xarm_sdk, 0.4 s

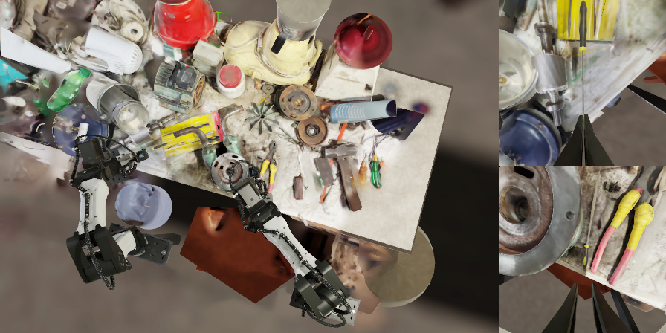R 239 1 51, 21 20 -96, 39 -92 -10, 21. L 244 422 54, 40 -6 -91, -73 -62 -28, 2. Camera 153 -19 1449, 13 4 -99, 29 -96 0
right.set_servo_cartesian([239.3, 1.0, 51.4, -173.8, -15.4, 21.2])
right.set_gripper_position(187)
left.set_servo_cartesian([243.9, 421.6, 53.7, -162.9, -17.3, -55.1])
left.set_gripper_position(18)

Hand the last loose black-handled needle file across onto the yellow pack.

right.set_servo_cartesian([260.2, 13.5, 38.2, -173.6, -21.8, 15.4])
right.set_gripper_position(185)
left.set_servo_cartesian([247.1, 418.7, 37.6, -167.7, -19.2, -55.2])
left.set_gripper_position(0)
